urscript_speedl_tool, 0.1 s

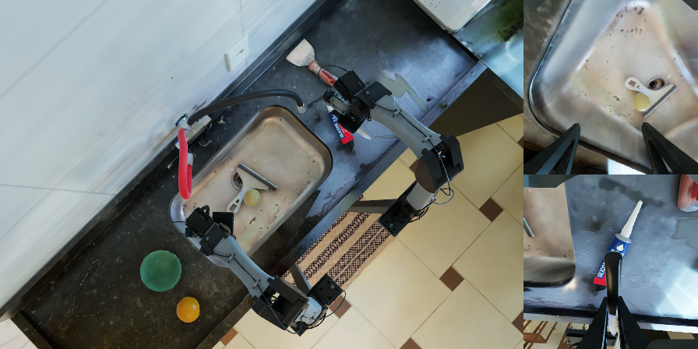R 282 1162 275, 1 100 -3, 62 2 78, 15. L -126 1212 -81, 1 100 3, 1 -3 100, 83. Camera 1409, 0 100 9, 100 0 0

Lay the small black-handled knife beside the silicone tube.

speedl(in_tool([0.000, 0.068, 0.018, 0.00, -0.01, 0.15]), a=5) # right
rq_move(255) # right
speedl(in_tool([-0.046, 0.070, 0.021, 0.00, -0.03, 0.17]), a=5) # left
rq_move(26) # left
